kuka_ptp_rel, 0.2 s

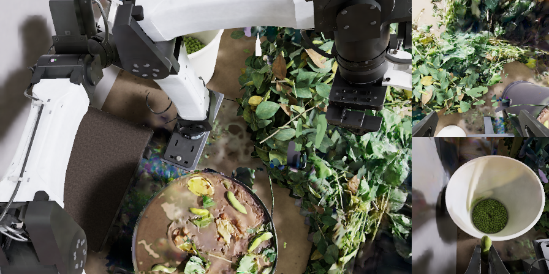R joints 112 123 104 -25 16 21, -170 330 355, 1 75 -67, 99 -8 -8, 11. L joints 14 77 96 -83 6 12, 277 277 494, 45 0 -89, -1 -100 0, 95. Camera 119 20 962, -10 25 -96, 94 35 -1

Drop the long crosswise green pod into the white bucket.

R: PTP_REL {A1 -1.30, A2 9.52, A3 9.80, A4 1.71, A5 1.66, A6 -2.59}
R: GRIP(9.6)
